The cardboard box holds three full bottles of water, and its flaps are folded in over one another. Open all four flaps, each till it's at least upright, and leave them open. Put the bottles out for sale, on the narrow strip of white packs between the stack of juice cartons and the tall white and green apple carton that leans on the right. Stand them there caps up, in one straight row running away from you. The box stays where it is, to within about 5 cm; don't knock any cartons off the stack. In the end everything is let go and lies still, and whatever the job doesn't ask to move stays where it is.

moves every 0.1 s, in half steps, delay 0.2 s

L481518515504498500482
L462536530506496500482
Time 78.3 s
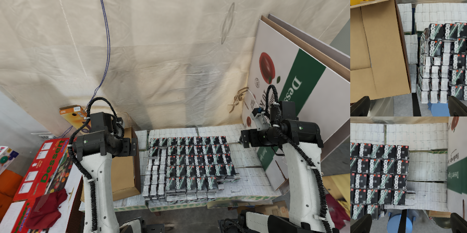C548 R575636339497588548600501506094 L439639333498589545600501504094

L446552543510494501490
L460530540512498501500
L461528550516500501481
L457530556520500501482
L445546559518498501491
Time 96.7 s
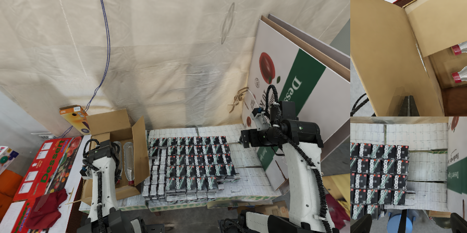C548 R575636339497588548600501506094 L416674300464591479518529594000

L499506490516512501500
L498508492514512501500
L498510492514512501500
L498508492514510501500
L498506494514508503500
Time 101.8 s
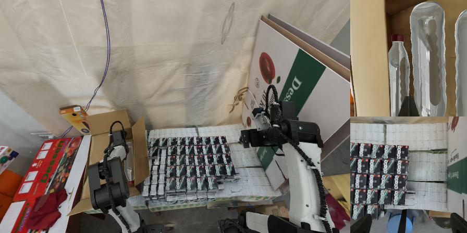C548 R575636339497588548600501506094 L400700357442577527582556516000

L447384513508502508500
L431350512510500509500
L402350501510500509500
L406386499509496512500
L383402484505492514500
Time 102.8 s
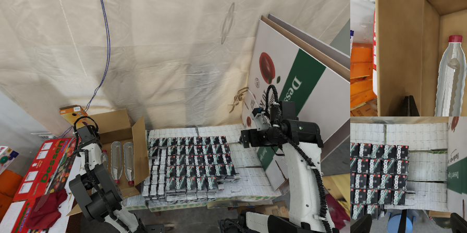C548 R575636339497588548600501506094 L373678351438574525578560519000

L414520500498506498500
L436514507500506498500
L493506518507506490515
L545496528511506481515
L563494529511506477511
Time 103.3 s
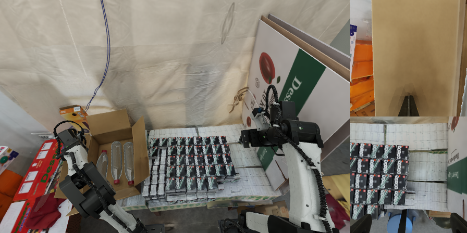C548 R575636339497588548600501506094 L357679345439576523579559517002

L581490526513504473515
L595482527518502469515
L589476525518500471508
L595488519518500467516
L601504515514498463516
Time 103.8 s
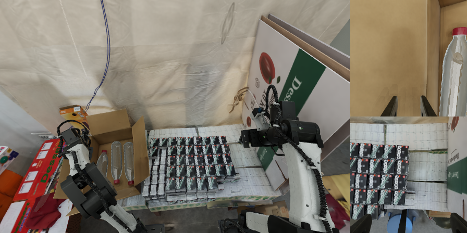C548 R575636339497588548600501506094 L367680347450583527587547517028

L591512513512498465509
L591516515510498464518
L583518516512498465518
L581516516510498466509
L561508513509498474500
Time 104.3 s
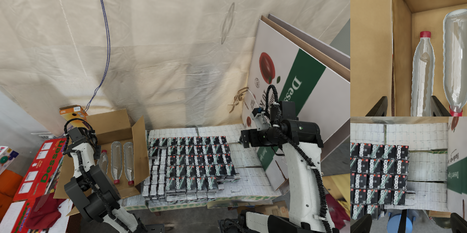C548 R575636339497588548600501506094 L381682349465589531593530519056

L555502515509500478518
L549502513509500480518
L549502513509500480509
L547502512507500482500
L543500514507500482500
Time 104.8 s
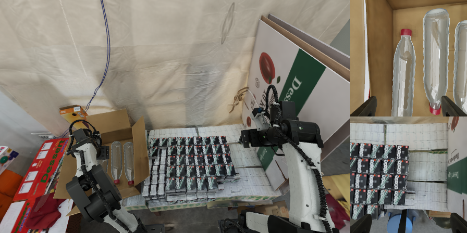C548 R575636339497588548600501506094 L388686349476591533596517521078

L541498514507500484500
L541500512507500484500
L542502510505500484500
L538498510505500486500
L531492512505500490500
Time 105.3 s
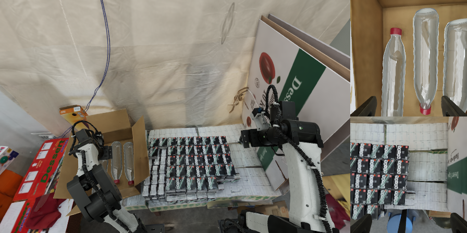C548 R575636339497588548600501506094 L393688350482592534597510522078

L528492509504500492500
L526492507504502492500
L524492507504502492500
L522490507504502494500
L518490507
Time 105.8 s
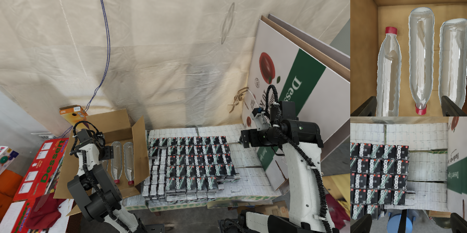C548 R575636339497588548600501506094 L394688350485592535597508522078

L514494505
L506500502
hold
hold
hold
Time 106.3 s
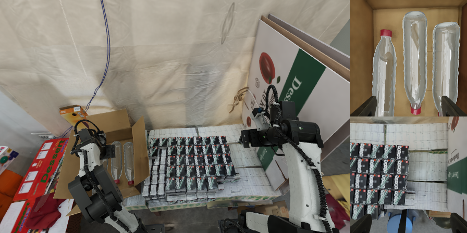C548 R575636339497588548600501506094 L397687352487592537598505522078

L502532506500500498500
L505560512502498496500
L507584520
L502594534506498496500
L496600544510498499500
L494602546510498499500
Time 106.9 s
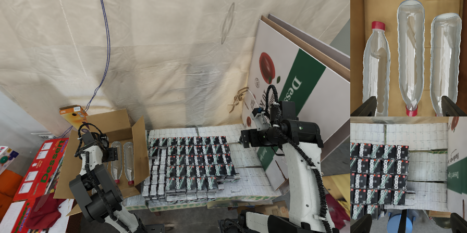C548 R575636339497588548600501506094 L400694350490593535598502522078

L489598550510498501500
L483594557510500503500
L484568547510500505500
L484566545508500504500
L482566545508500504500
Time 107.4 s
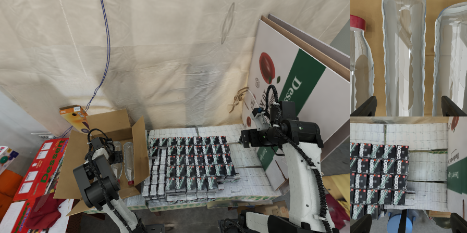C548 R575636339497588548600501506094 L400712356492593536597499523078

L482570545506500502500
L482568543
L484540539506500504500
L490526530506500502500
L495518524
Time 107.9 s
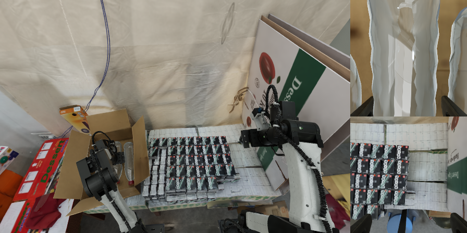C548 R575636339497588548600501506094 L399723360492592537597499523078

L495516522
L495518522
L495518520
L497514518502502502460
L499510512502502500460
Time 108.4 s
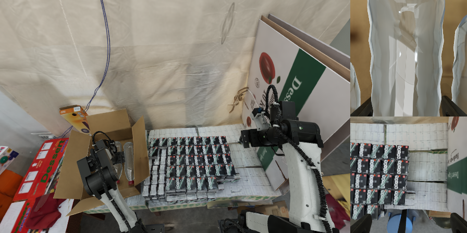C548 R575636339497588548600501506094 L398724362491592539597500524078

L502504506502502500460
L502504506502502500460
L502504506502502500460
L502504506502502500460
L502504506
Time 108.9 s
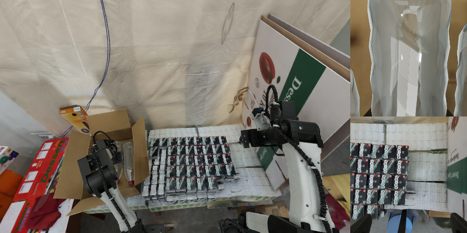C548 R575636339497588548600501506094 L397725363490592539597500524055

L502504506
L504474502
L504444496
L504430494
L507402490502500498490
L507374486502498498490
L503364490506498498490
L492340502514486495490
L479352517522486499490
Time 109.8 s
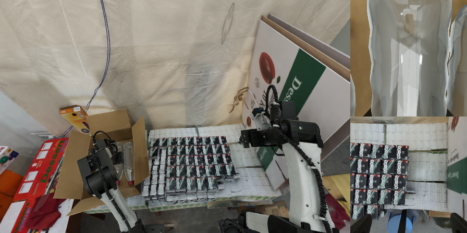C548 R575636339497588548600501506094 L401723359495594533597497523055

L475336523528476495490
L473354523528480499490
L475366517526482501490
L475354515526476495490
L475334511527468489490
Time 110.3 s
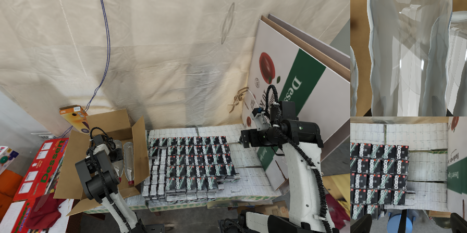C548 R575636339497588548600501506094 L403713359501595533595489530055

L471340513528472493490
L469354514528480501490
L471372511526484505490
L482360505524478495490
L486336503527470487490
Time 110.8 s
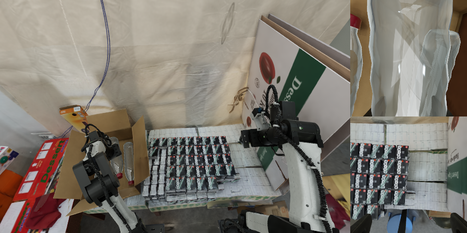C548 R575636339497588548600501506094 L403704360504594535589481541055

L482340507528474491490
L478352509530482502490
L480368505528486503490
L490358499524480495490
L494334498527472485490
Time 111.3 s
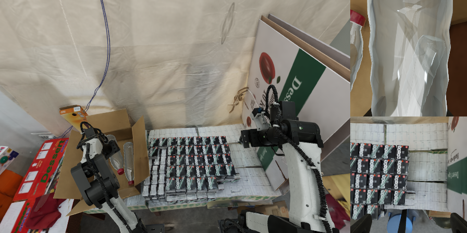C548 R575636339497588548600501506094 L404696361508593537582472550055

L490338501528474491490
L486354501528482499490
L488368495526486501490
L500356492524480491490
L506332492527474483490
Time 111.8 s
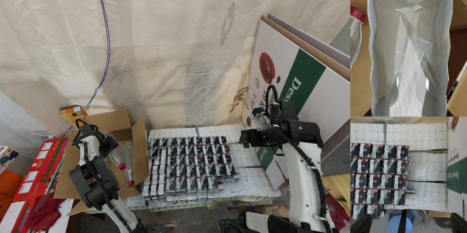C548 R575636339497588548600501506094 L405689361512591539574465558055

L502338496529478489490
L496356496528484497490
L499370488526486499490
L511358485525482489490
L521332485525476481490
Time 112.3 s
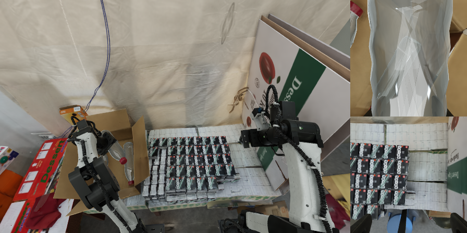C548 R575636339497588548600501506094 L407680362517589542563458565055

L514336491529480487490
L509358490528486495490
L511376483524488495490
L525364477521484487490
L539338480523478479490
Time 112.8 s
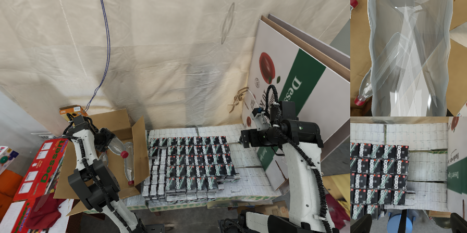C548 R575636339497588548600501506094 L409671363521587544552452570055

L533346486527482485490
L535356484527486485490
R478492501504496500500 L549358476523486481490
R478492501 L543366476523490485490
R462486502510494503500 L557354479523488481490
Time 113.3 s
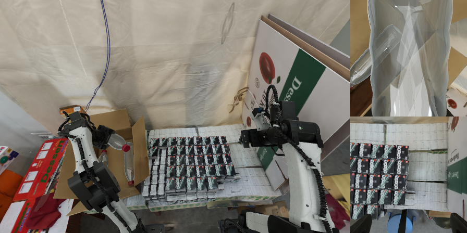C548 R575636339497588548600501506094 L412663362526585546538447576055

R474486501510498503500 L549368478525492487490
R470482500512498503500 L553366477525492485490
R462478500514498503500 L567362473523490479490
R470482502512500503500 L555368473523492483490
R462480502514498503500 L572358472523492477490
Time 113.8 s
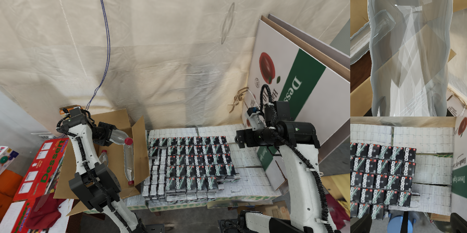C548 R568635339493586550599502511094 L418656362532582547526445579055

R480486503510502501500 L558370471525496485490
R472484503512500501500 L564370469523494481490
R466480504514500503500 L580368466523494477490
R474482505514502501500 L568374465525496481490
R468478504516500503500 L584370464525496477490
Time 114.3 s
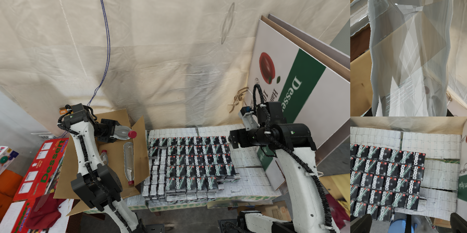C548 R561633339489584553599503516094 L425650363539579547515444582055

R484482505512504501500 L564378465525498483490
R474480507514500503500 L574378464523498477490
R462476508516500503494 L590382463520498471490
R446468507520496505494 L606382461516498463490
R462472506518500503500 L590386461520500471490
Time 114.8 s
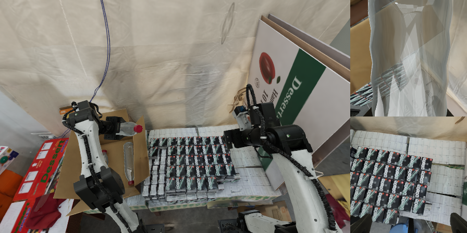C548 R555631339486582556598503519094 L434645363545576547507445583055

R476472509518504503500 L578392458518502471490
R467468510520502505500 L580406456510500466490
R445464509522498505500 L594416457502502460490
R451464510522498505500 L588420456504502464490
R453462512522500507500 L600424455502506460490
